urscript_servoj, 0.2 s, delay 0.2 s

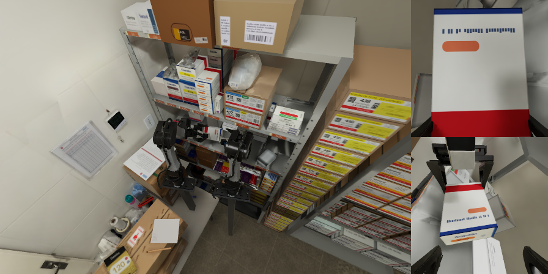R joints -12 96 21 50 -64 -76, 330 -79 139, 58 80 -18, 56 -22 80, 93. L joints 2 99 38 15 43 96, 376 68 96, 54 -66 -52, -66 5 -75, 86. Camera -394 -204 1078, 58 21 -78, 21 -97 -11
servoj([-0.2043, 1.6765, 0.3728, 0.8775, -1.1111, -1.3350]) # right
rq_move(2) # right
servoj([0.0411, 1.7195, 0.6712, 0.2549, 0.7524, 1.6812]) # left
rq_move(19) # left

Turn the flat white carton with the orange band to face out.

rq_move(0) # right
servoj([0.0510, 1.6988, 0.6859, 0.2698, 0.8236, 1.6776]) # left
rq_move(29) # left
